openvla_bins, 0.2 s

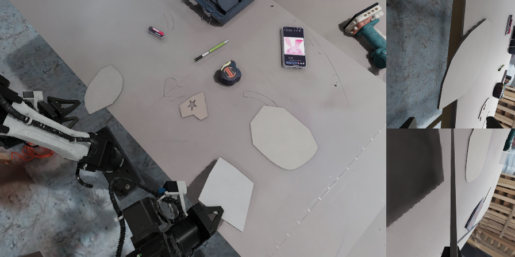R 57 192 561, 71 -22 67, 40 -65 -64, 3. L -347 -50 714, 56 -39 73, 38 -66 -64, 63. Camera 699, 0 -31 -95

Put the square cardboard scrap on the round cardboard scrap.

138 93 120 130 133 148 0 128 128 128 128 128 128 170
